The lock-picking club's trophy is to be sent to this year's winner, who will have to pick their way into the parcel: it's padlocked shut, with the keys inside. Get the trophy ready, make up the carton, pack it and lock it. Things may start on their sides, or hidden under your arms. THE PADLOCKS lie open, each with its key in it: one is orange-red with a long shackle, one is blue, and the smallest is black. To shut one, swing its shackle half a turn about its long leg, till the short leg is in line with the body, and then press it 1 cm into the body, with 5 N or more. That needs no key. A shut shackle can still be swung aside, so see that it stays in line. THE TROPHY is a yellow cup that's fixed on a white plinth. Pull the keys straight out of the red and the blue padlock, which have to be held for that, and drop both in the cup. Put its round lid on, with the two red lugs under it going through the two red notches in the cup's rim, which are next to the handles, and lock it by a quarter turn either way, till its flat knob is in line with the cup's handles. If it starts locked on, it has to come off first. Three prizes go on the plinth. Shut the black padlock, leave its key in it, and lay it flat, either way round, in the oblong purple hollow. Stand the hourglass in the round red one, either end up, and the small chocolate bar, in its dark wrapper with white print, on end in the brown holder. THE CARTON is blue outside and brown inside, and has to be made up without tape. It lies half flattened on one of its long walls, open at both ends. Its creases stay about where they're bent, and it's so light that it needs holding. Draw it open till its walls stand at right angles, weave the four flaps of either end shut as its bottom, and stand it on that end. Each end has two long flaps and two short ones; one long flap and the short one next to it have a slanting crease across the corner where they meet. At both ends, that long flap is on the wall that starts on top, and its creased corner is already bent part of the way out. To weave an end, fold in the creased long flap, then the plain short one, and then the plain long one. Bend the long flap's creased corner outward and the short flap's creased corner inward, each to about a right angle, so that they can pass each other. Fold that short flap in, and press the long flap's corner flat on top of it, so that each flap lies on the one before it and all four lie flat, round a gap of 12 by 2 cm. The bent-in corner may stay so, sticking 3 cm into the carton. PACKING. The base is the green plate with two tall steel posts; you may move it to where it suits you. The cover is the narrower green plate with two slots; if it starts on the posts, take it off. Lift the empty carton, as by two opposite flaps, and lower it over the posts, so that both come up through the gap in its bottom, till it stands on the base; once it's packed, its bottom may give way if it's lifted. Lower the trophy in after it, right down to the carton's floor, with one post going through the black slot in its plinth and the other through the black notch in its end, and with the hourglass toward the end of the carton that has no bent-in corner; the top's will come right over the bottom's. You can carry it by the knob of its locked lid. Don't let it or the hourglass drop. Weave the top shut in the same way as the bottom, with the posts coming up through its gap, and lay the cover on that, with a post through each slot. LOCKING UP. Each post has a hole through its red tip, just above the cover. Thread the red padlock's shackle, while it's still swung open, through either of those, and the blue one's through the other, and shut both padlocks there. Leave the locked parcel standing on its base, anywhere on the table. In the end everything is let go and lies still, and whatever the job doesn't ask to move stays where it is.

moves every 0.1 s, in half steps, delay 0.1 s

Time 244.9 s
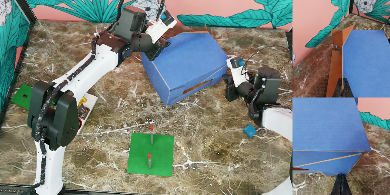C565 R561694359462552577590501544000 L514671379574555539547501412003

R486476533510498503500 L514502477494510498498
R489476521510498503500 L515502479494510498498
R504458496512498501500 L507500489498506500498
R516438475514498501500 L500498502502500500498
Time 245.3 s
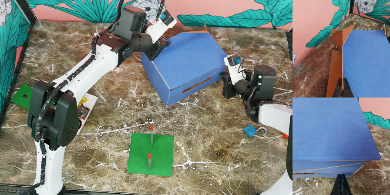C565 R560696362461551576590502545000 L514671379573555540547501412003

R525426456516498501500
R532422442514498501500 L500498500
R525446456508498499500
R510476471 L500500498500502500498
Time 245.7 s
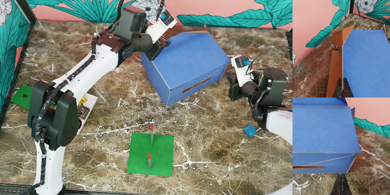C565 R563687357461546580590499544000 L514671379573555540548501412003

R499500480
R499506484496498500500
R501502486
R501496490
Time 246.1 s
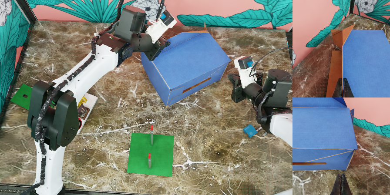C565 R563686355461547579589500545000 L514671379573555540548501412003

R501494490
R501494492
R501492492
R501492492
R501492492
R501492492
R501492492
R502492494
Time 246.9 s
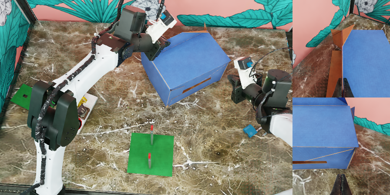C565 R563687354460548578589501545000 L514671379573555540547501412003

R502490496
R502492498
R502494498
R502496498
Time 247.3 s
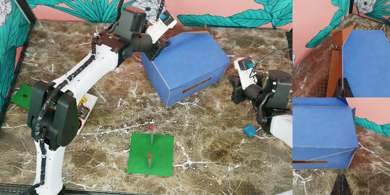C565 R563686354460548578589500545000 L514671379574555539547501412003

R502494500
R502494500
R502494500
R502494500
R502494500
R502494500
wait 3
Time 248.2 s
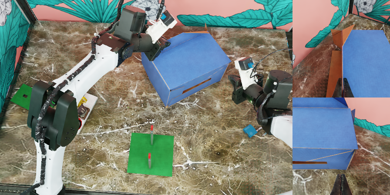C565 R563685354460547579589500545000 L514671379574555539547501412003

hold
R470506470490486501540 L498492496496500502498
R438512442480472499540 L495482490492500505498
R406490418480456495529 L498474494496500502498
R387472407481446491505 L500468502502498498498
R383466400483442489500 L503470508504498496498
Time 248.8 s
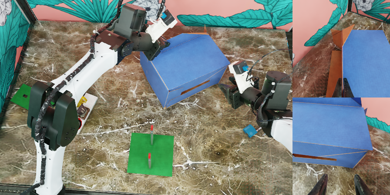C565 R556684346452552570583501556043 L513670377573558537546500411003

R389464397485440487500 L505470510506498494498
R393468399485442483500 L505472510506498494498
R397472395483442481500 L505472510506496494498
R399472395483444481500 L505472510506496494498
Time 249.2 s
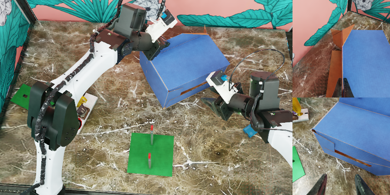C565 R538677331437558551562499578044 L513670377573558537545500411003

R402472392483444481500 L505472510506496494498
R403482396481444481500 L505472510506498494498
R405492400479444479500 L505472510506496494498
R412484410485450481500 L505474510506496494498
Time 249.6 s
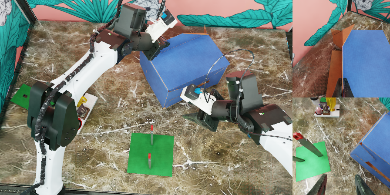C565 R521671316430566527535499594044 L513670377573558537545500411003

R418476419489454485500 L505474510506498494498
R446482442493468488500 L505474510506496494498
R468492466497480492500 L505474510506498494498
R487506487498490494500 L505474510506498494498
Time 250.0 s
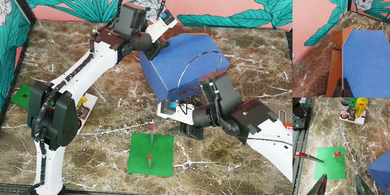C565 R507665304428569509512500599044 L513670377572558537545500411003

R494510496498496494500 L505474510506496494498
R494508502498498496500 L505474510506496494498
R494508502496498496500 L505474510506496494498
R496508502496500494500 L505474510506498494498
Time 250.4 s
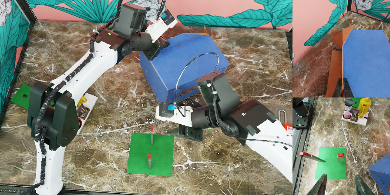C565 R507665303428569507509499600044 L513670377572558537545500411003

R496508502496500496500 L505474510506498494498
R496506502 L505474510506496494498
R494508502 L505474510506496494498
R494506502 L505474510506498494498
R494506502 L505474510506498494498
R494508502 L505474510506496494498
R494506502 L505474510506498494498
R496506502 L505474510506498494498
R496508502 L505474510506498494498
R494508502 L505474510506498494498
R494506502 L505474510506496494498
R494506502 L505474510506498494498
R494506502 L505476510506498494498
R496506502 L505476510506498494498
R496506502 L505478508504498494498
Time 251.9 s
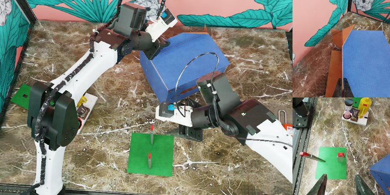C565 R507665303428569507509499600044 L513669377573558537545500411003

R496506502 L505480508504498494498
R496504502 L505480508504498494498
R496504502 L505482508504498494498
R496504502 L505482508504498494498
R496504502 L505482508504498494498
R496502502 L505482508504498494498
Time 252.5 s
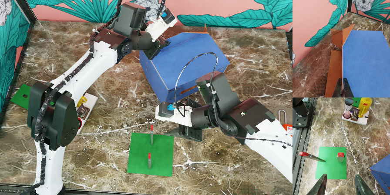C565 R507666303429570507509500600044 L513669377573558537545500411003

R496502500 L505482508504498494498
L505482508504498496498
L503482508506498496498
L502486506506500496498
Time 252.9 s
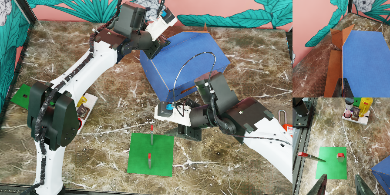C565 R507666303429570506509500600044 L513668378573557538546500411003

L502492504
L502494502
L500496500
hold
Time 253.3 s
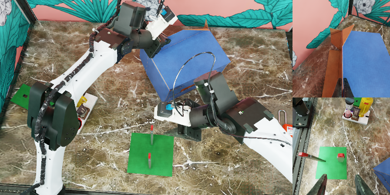C565 R506666303429570506509500600044 L514667378573556539546501411003

hold
hold
hold
hold
hold
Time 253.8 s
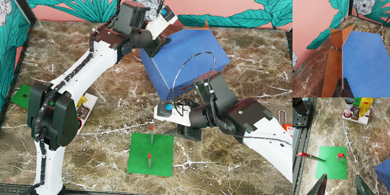C565 R507666303430571506509500600044 L514667379574555539546501411003

hold
hold
hold
hold
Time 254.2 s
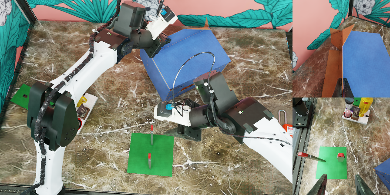C565 R507666303430571506509500600044 L514667379574555539546501411003

hold
R486516507502502500500 L498482496498500502498
R473534514504504502500 L494462496498498504498
R459548515 L478428494517496509498
R455560513 L464396494539494509498
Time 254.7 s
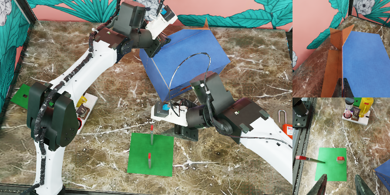C565 R504668303429571507509500600044 L514665378574555539546501411003

R457558509500504500500 L439390486559494516498
R460552507 L425396483572494521498
R472540506500504500500 L423410481580496525498
R484536501 L425420483582498528498
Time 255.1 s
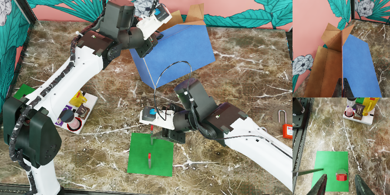C565 R497676303430571505509501600044 L505652372570550550545523414003

R494524502 L425422481582500528498
R498518502 L423418483582500528498
R498506502502500502500 L424412479584502526498
R498498502502498502500 L428408475586504526498
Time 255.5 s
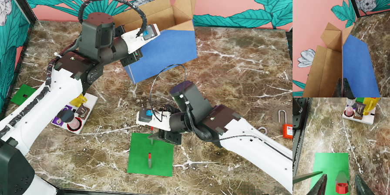C565 R495678304430571506510501599044 L494644363566541563537555425003

L430410473586504526498
L428410473586502528498
L428412471586502528498
L432414467584502528498
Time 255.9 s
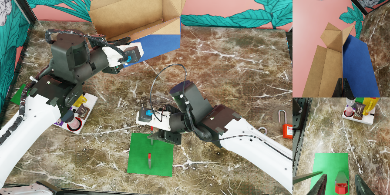C565 R495678304430571506510501599044 L482634355565525572526582449003

L433412462586504530498
L435412460586506530498
L442436466578504529498
L448458469568502525498
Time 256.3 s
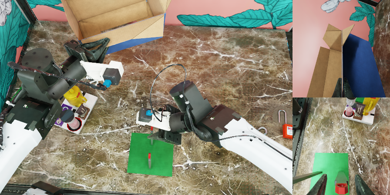C565 R495678304430571506510501599044 L470624347565506576513597482003

L469496488541500519498
L484520505521496513498
L497518512509498507498
L501512512504500506498
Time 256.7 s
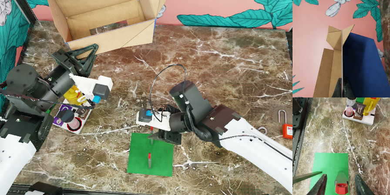C565 R495678304430571506510501600044 L465625343565499576504600498003

L501496512506500504498
L499494512
L497494514
L497494514504496502498
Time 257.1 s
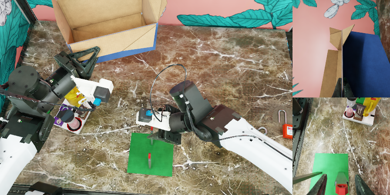C565 R495678304430571506509501600044 L466626342567500575502600498003

L495494516504496502498
L495494516504496500498
L495494516504496500498
L495494516504494500498
L495494516504494500498
L495494516504494500498
L495494516504496500498
L495494516
L497494514
L497496514
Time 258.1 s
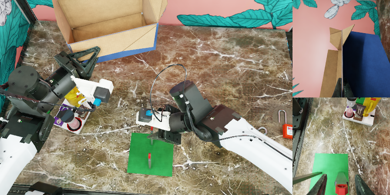C565 R495678304430571506509501600044 L466626342567500574502600499003

L497496514
L497496514
R500500500500500498464 L495496514
R500500500500500498464 L495496516
R504502498498500498482 L497496514
R506504496496500496489 L497496514
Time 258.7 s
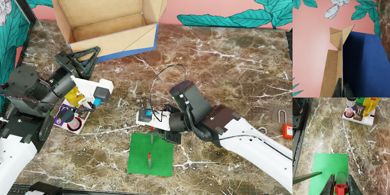C565 R495678304430571506509500600020 L466626342567499574502600499003

R488424499509496517489 L495496514
R470344502521492539489 L495496516
R473322518525506540490 L495496514
R475306538529520542490 L495496516
R482340557527540540490 L495496516
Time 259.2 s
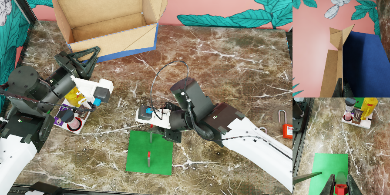C565 R494671305428568509511498599020 L466626342567499574502600499003

R493390577520556535490 L495496516
R504420586514568531490 L495496516
R508430588512574531490 L495496516
R516422583512576531490 L497496512
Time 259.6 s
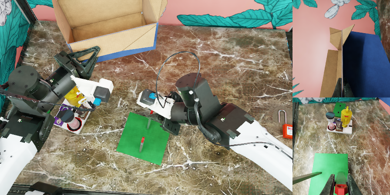C565 R495665313429564529534496594020 L466626343567499574502600499003

R518408585516578535490 L499494508
R518384587521580539490 L498490504
R518366589525580542490 L498490504
R520366589527580544490 L498490504
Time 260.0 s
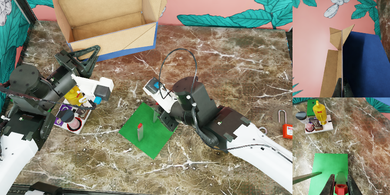C565 R500667321444567549564498577020 L466627344567499575502600499003

R520364591527582546490 L498492504
R520366593529582546490 L498492504
R520374591527582544490 L498492504
R526384584527582540490 L498492504
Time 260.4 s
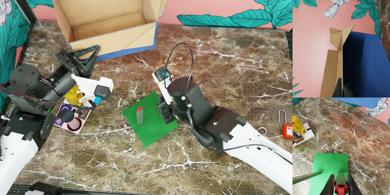C565 R504665329461565565586500551020 L466627344567499575502600499003

R532394580525584536490 L498492504
R537402576524584532490 L498492504
R543406571524586530490 L498492504
R547406571526586530490 L498492502
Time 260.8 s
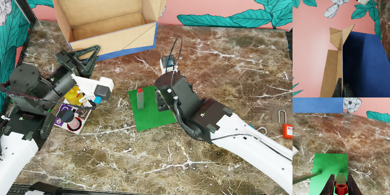C565 R508665337483566574598502520020 L466627344566499575502600499003

R551406569530586528490 L498492502
R540430561530576526490 L498492500
R534454552530566524490 L500494500
R519460543532548524490 L500494500
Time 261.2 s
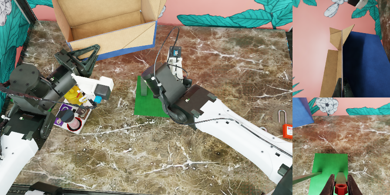C565 R512666343505566575599505489020 L465627344566499575502600499003

R507456540534534524490 L500494500
R511496517515520507490 L500494500
R522544495495510490490 L500494500
R524538494495508488490 L500494500
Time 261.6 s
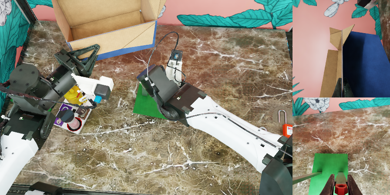C565 R513673344511569572598505480020 L465626344566499575502600500003

R520518497499508490490
R512494501504506496526
R510496499502502496526
R512498497502502496518
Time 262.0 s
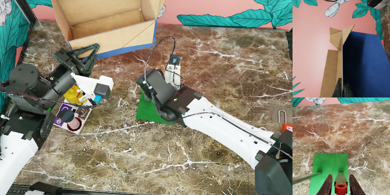C565 R513678343513571569598501481035 L465626344566498575502600500003

R516500497500504494500
R525470482503508492500
R532442466507510491500
R525438452505508492500
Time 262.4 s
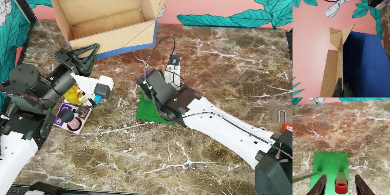C565 R513678342513572568598500481044 L465626344566498575502600500003

R514434447506508494500
R507442461508506495500
R504452478508506495500
R511462491508506497500
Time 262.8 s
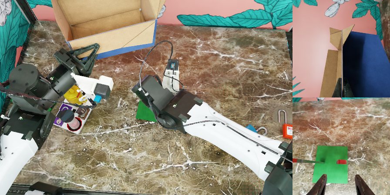C565 R511674335512573567598500482044 L465626344566498575502600500003

R512464499508506499500
R514468501508506499500
R514468499508506499500
R514468499508506497500
R514468501508506497500
R514468501508506497500
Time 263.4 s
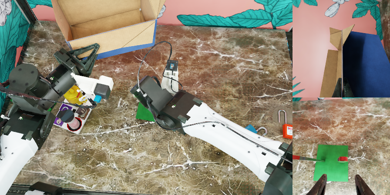C565 R511673334512574567598500482044 L465626344566498575502600500003

R514470501508506497500
R516472499508506497500
R516472499508506497500
R516472501508506497500
R516472499508506497500
R516472499508506497500
R516472499508506497500
R516472499508506497500
R516472499508506497500
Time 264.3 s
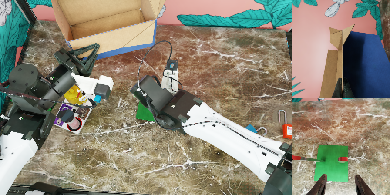C565 R511673334512574567598501482044 L465626344566498575502600500003

R514472501508506497500
R512474503508504497500
R508482503508502497500
R506490502
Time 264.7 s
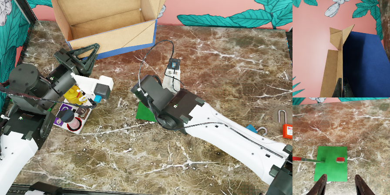C565 R512670334513573568598501481044 L465626344566498575502600500003

R506494502
R504496502
R504496502
R504496502
R504496502
R506496502
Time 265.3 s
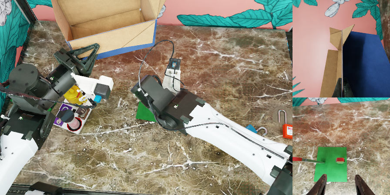C565 R512670334513572568598501480044 L465626344566498575502600500003

R504496502
R504498502
hold
hold
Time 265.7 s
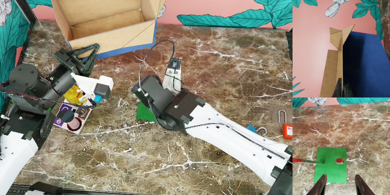C565 R512669334514571569598501480044 L465626344566498575502600500003

hold
R499502486499488518460 L524502466492516501498
R496504470498474536460 L550504434482534499498
R512490435498458552478 L570510415474546500498
R516470415500446562500 L584510404470554500498
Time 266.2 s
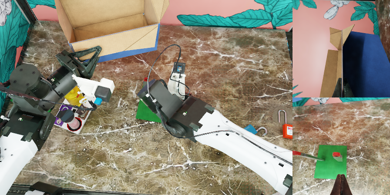C565 R515670330505572569599508486000 L468626341570501572502600497003

R523464394496438564500 L584508406470554500498
R520466380494432563500 L578510406468552502498
R516468377496428562500 L574494409476548500498
R513468373496426562500 L570478411484546499498
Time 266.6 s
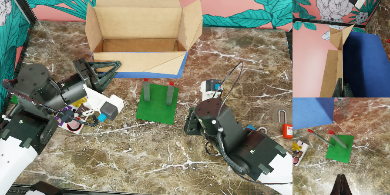C565 R525664315472568568594534504000 L480625330584506554500599488003

R513456391504434556500 L548508437488532499498
R512448407509440549500 L528544464486518503498
R506466437506456532500 L509550485488508503498
R501490462501470518500 L503534492492504501498
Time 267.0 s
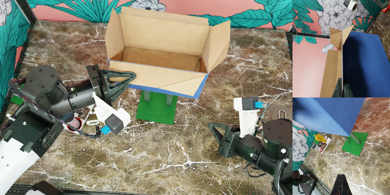C565 R535654300441550563577558526000 L489623320592507538499599486003

R497510478496482504500 L502512494
R499520488494490498500 L502504494500502498498
R498518494494494498500 L500508494
R494516496494494500500 L500510494
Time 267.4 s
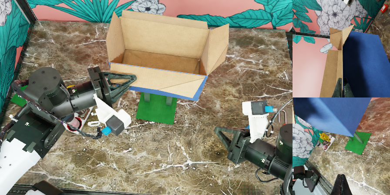C565 R538652297435546561573561531000 L489625320592507538498599485003

R492512499496492500500 L500512494
R492510499498492502500 L502512494
R492510499498492502500 L501512492
R492510501496494502500 L499512492
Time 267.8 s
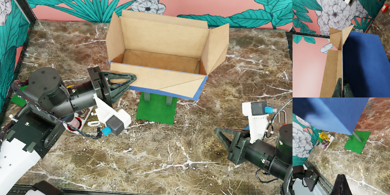C565 R538653296436546561573561531000 L489625320592507538498599485003

R490508501496492502500 L500512494
R490508501496492502500 L500512494
R490508501496492502500 L501512492
R490508501496492502500 L501512492
R490508501496492502500 L500512494
R490508499498492502500 L500512494
